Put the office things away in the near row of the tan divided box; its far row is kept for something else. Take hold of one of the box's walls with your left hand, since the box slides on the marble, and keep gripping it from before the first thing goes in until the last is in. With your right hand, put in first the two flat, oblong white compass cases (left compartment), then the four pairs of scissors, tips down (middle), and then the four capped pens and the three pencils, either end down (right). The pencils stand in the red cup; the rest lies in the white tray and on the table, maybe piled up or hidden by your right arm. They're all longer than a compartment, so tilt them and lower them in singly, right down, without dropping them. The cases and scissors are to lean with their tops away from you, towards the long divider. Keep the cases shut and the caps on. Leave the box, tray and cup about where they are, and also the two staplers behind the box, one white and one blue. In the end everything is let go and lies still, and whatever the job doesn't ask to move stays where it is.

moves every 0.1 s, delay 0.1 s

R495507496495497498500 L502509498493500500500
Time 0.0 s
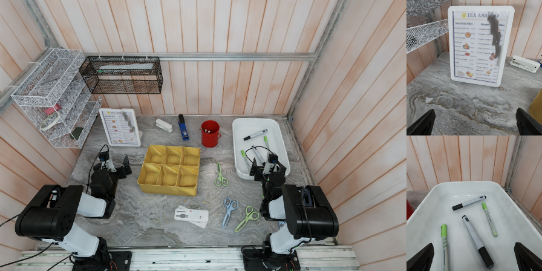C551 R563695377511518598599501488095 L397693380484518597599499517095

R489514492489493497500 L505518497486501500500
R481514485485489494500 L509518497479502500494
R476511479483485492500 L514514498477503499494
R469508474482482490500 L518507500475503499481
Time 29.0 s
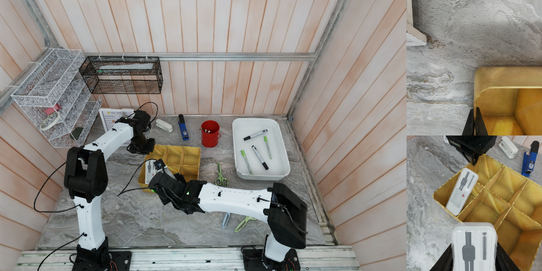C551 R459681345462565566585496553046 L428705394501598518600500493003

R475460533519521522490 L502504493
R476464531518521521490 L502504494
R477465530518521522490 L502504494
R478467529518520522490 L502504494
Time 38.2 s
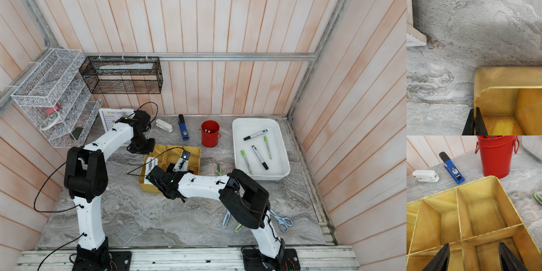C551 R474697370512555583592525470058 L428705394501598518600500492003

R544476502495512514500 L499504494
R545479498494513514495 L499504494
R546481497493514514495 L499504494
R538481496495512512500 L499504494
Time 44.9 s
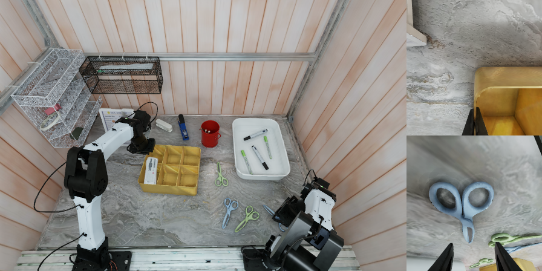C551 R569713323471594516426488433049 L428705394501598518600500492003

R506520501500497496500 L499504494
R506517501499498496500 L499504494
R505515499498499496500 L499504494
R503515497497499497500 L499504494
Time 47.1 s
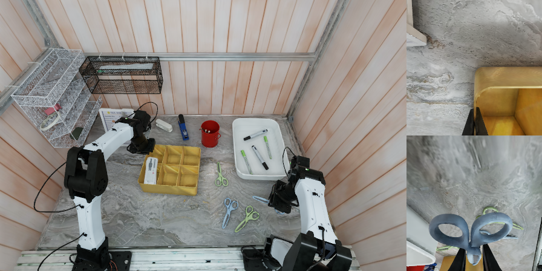C551 R556695331480597512469506405020 L428705394501598518600500492003

R481481516507490491490 L499504494
R481482518507491491490 L499504494
R477483520508490491490 L499504494
R479484520508491492490 L499504494
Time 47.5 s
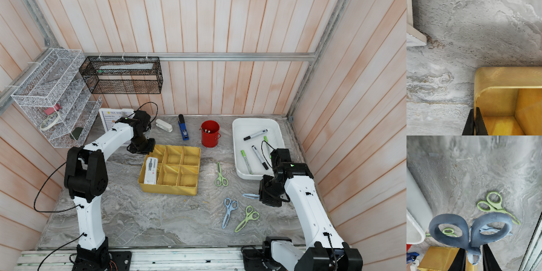C551 R548691334484598514485511402020 L428705394501598518600500492003

R475484523509490492490 L499504494
R473485525510489492490 L499504494
R475485525510490493490 L499504494
R472485526510489493490 L499504494
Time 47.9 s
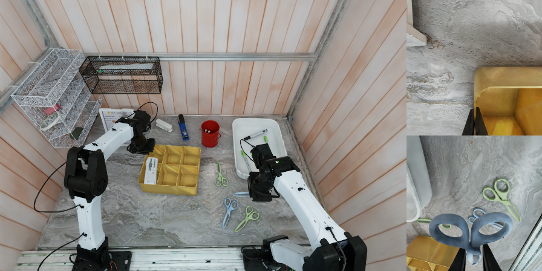C551 R539688336488598515503515401020 L428705394501598518600500492003

R470485528511488493490 L499504494
R471486526510488494490 L499504494
R468486527511487494490 L499504494
R466486528511486493490 L499504494
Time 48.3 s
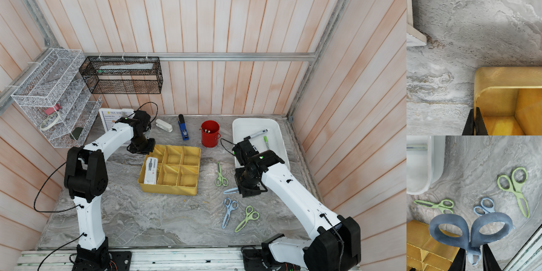C551 R529685340492598518521519404020 L428705394501598518600500492003

R469486525510487494490 L499504494
R466487527510485494490 L499504494
R465487527511484494490 L499504494
R468488524510485495490 L499504494
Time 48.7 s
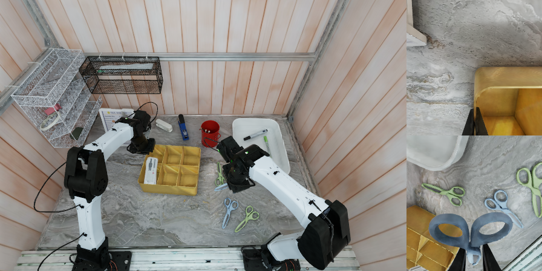C551 R519683344494598521536522409020 L428705394501598518600500492003

R465489523510484494490 L499504494
R462488524510482494490 L499504494
R465488523509484494490 L499504494
R463490523509483494490 L499504494
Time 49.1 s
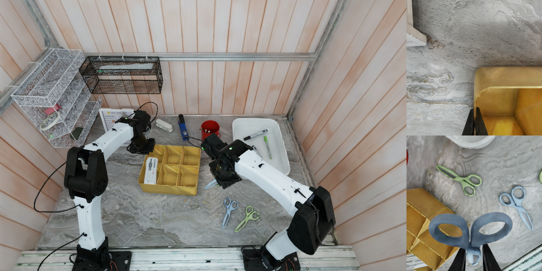C551 R509682348495597524553523418020 L428705394501598518600500492003

R463491522509482493490 L499504494
R467491520508484494490 L499504494
R463492519508482494490 L499504494
R461492519508481493490 L499504494
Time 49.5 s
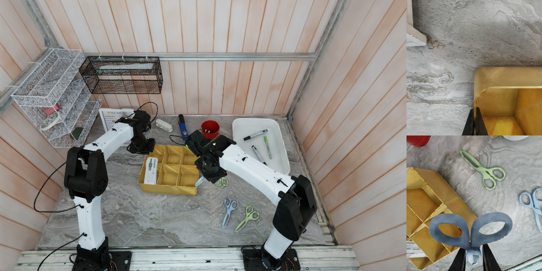C551 R498681353495596527567523430020 L428705394501598518600500492003

R466493518508484494490 L499504494
R463495517508482493490 L499504494
R462495517508481492490 L499504494
R466494517508484494490 L499504494
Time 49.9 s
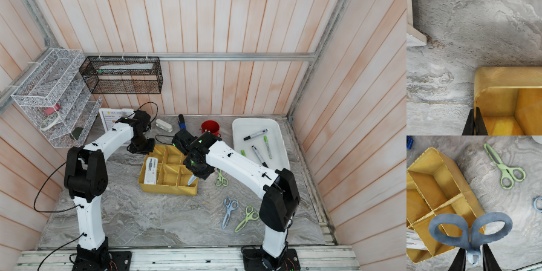C551 R488680356496596529580520444020 L428705394501598518600500492003

R462496516509482493490 L499504494
R461497515509481492490 L499504494
R465497515509484494490 L499504494
R464499514509484494490 L499504494
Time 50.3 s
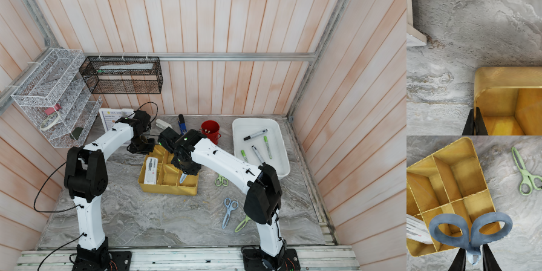C551 R477679359496595532590518460020 L428705394501598518600500492003

R468500512509486494490 L499504494
R465498514509487495490 L499504494
R473499511508490496490 L499504494
R478500509507491496490 L499504494
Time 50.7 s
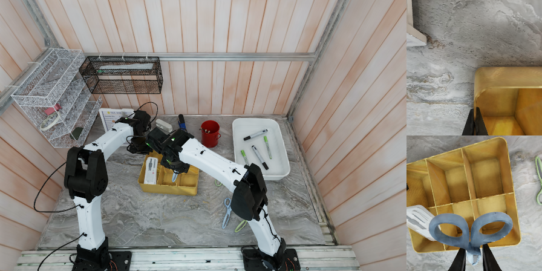C551 R468680361495593536595515474020 L428705394501598518600500492003

R482500509507493496490 L499504494
R480499510507493497490 L499504494
R479500509507493498490 L499504494
R482501507506494498490 L499504494
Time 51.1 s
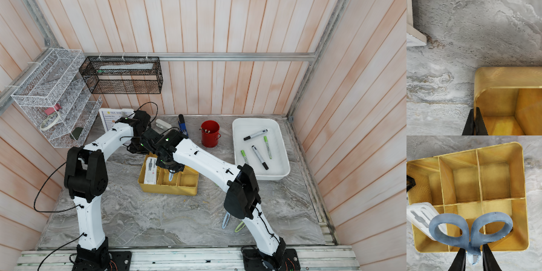C551 R464680362495593537598512482020 L428705394501598518600500492003

R483500507506495498490 L499504494
R483499507506496498490 L499504494
R482500507506496499490 L499504494
R484501506506496499490 L499504494
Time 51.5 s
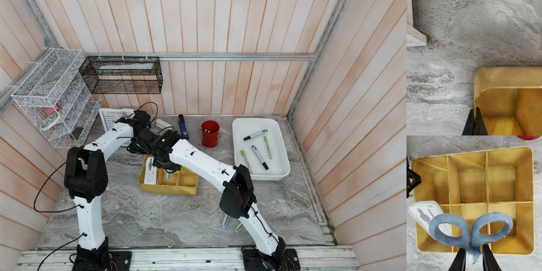C551 R461680363495592539599511487020 L428705394501598518600500492003

R488501506505497499490 L499504494
R490500506505498499490 L499504494
R490500506505499500490 L499504494
R491500506505500500490 L499504494
